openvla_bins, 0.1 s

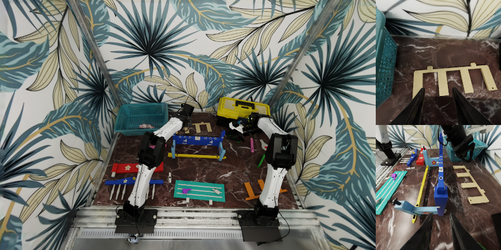R 247 69 927, -87 28 40, 4 -78 63, 34. L -25 -25 1035, -1 -2 100, 100 -2 1, 52. Camera 893, 2 -63 -78

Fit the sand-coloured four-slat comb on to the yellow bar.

128 128 128 128 128 128 93 129 130 131 128 127 129 142
